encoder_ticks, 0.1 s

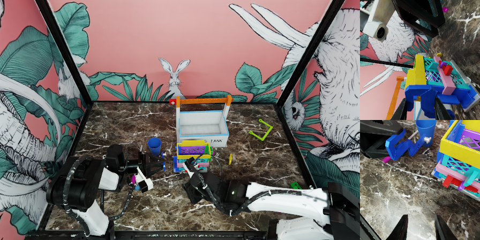R joints 67 76 43 -14 16 29, 179 5 135, 51 50 -70, 58 -80 -15, 35. L joints -6 96 20 62 75 92, 257 111 146, 13 -99 -5, -20 2 -98, 33. Camera -136 48 887, 64 -1 -76, 0 -100 1
2815,2913,2541,1887,2234,2373,35,1979,3136,2276,2759,2902,3099,33

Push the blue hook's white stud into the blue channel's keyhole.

2815,2913,2541,1887,2234,2373,36,1950,3164,2258,2878,2930,3148,21
